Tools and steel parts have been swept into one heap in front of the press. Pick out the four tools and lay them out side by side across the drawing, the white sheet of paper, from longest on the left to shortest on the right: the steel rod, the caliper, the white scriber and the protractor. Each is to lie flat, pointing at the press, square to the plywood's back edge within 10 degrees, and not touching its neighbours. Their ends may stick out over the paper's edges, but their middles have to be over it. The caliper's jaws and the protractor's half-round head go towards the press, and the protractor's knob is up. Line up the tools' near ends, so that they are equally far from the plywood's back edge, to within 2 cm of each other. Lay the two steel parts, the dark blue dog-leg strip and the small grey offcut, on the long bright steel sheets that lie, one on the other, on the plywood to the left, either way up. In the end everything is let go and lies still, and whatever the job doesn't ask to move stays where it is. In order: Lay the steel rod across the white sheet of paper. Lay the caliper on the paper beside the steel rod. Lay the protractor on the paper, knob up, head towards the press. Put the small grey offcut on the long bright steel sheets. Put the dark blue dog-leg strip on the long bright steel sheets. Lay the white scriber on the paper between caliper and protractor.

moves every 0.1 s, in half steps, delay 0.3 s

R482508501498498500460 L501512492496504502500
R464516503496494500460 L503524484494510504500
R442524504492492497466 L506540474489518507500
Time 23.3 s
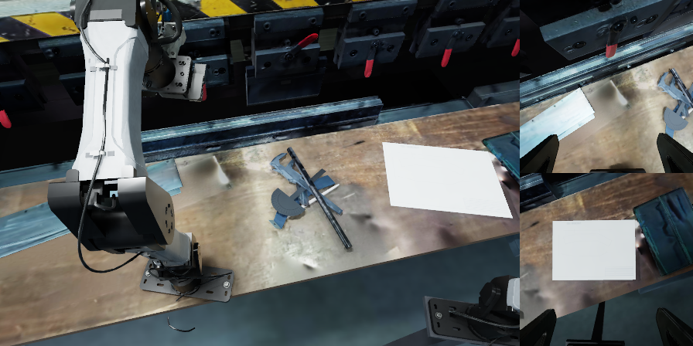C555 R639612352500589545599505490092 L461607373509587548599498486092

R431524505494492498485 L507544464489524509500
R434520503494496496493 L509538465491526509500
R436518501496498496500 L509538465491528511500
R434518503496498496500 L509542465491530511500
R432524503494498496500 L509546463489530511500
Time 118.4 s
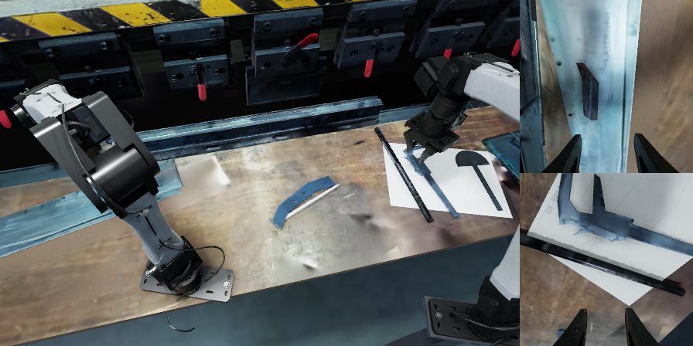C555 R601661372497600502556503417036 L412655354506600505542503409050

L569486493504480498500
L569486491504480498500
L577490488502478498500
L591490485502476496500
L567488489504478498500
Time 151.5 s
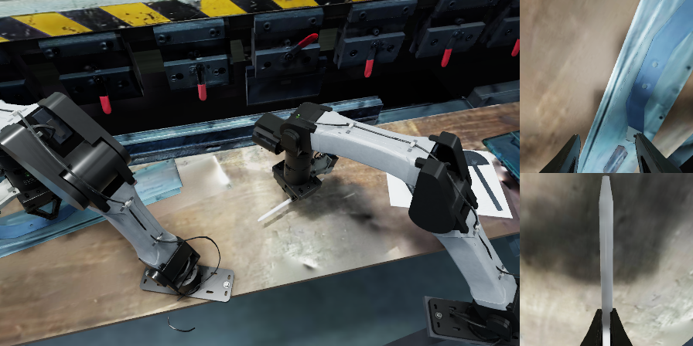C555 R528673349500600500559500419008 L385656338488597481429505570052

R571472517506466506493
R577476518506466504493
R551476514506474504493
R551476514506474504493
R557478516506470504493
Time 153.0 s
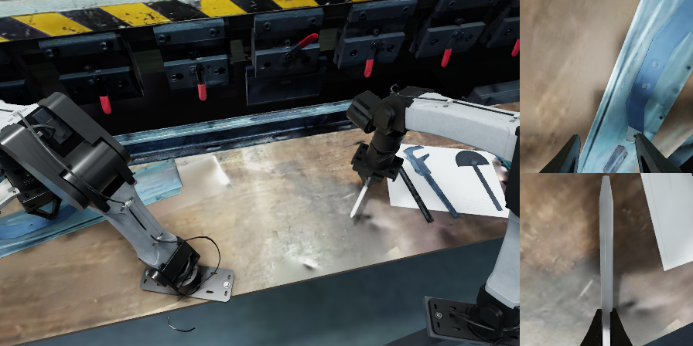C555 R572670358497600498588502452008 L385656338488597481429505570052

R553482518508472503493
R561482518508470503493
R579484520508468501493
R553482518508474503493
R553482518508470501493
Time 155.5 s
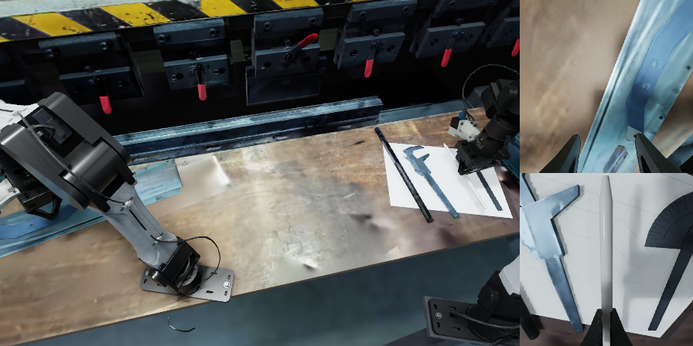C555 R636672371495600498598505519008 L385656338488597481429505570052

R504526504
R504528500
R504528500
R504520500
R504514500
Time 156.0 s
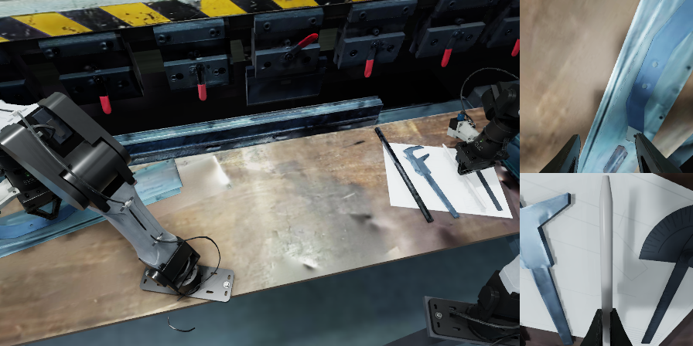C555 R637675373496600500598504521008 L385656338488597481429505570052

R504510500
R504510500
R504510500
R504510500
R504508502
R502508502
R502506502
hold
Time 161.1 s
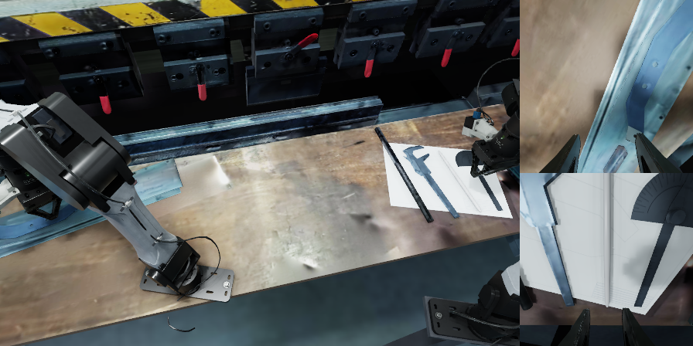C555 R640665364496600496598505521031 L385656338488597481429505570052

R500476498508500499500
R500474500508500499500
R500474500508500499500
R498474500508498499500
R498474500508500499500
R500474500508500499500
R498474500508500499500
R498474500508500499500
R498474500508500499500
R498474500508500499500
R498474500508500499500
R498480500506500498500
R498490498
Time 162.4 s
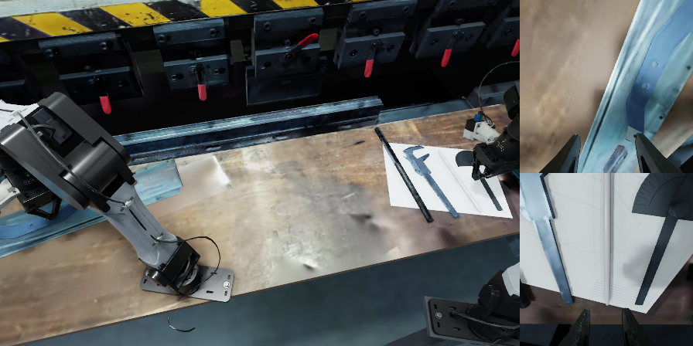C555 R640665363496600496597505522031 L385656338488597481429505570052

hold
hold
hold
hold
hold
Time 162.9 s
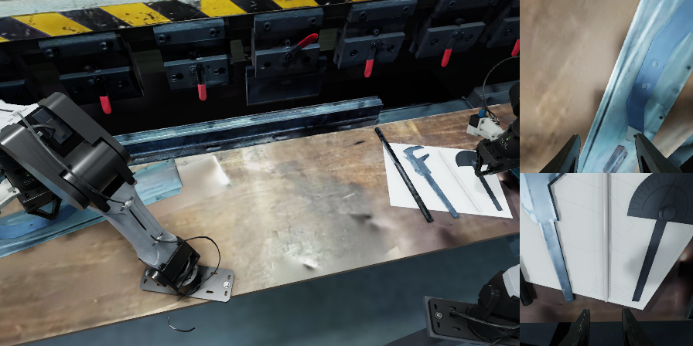C555 R641662364497600500598503522031 L385656338488597481429505570052

hold
hold
hold
hold
hold
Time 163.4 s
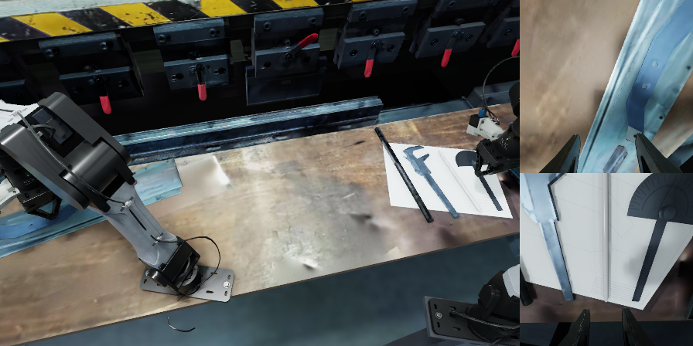C555 R641662364497600500598503522031 L385656338488597481429505570052

hold
hold
hold
hold
hold
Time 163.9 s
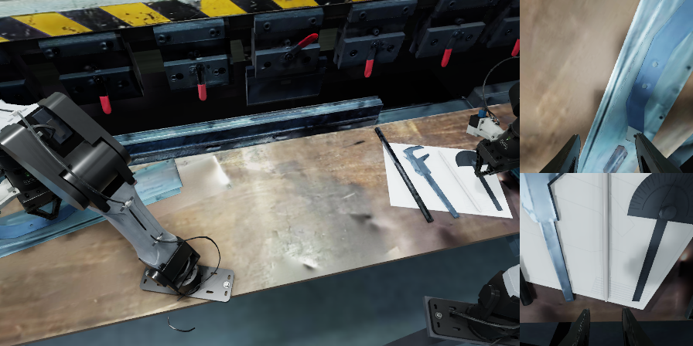C555 R641663364497600500598503522031 L385656338488597481429505570052

done
